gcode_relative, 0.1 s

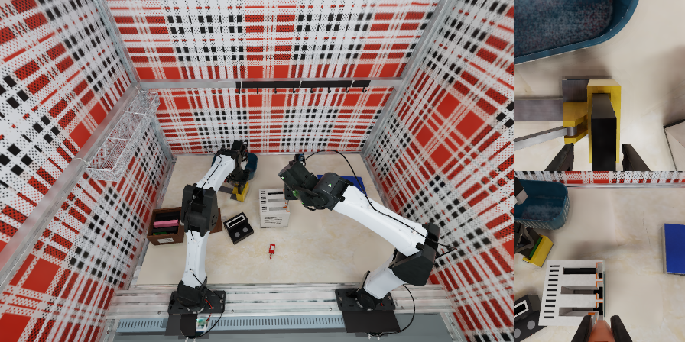R 312 -52 287, 71 7 -70, 7 -100 -3, 14. L 473 159 105, 26 -9 -96, -31 -95 0, 37. Camera -138 87 896, 65 -1 -76, -1 -100 0

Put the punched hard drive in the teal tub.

T1 G91 G1 X0.0 Y0.0 Z0.0 A0.0 B0.0 C0.0 S0.0
T2 G91 G1 X-0.4 Y0.1 Z-0.7 A0.0 B0.0 C0.0 S37.0
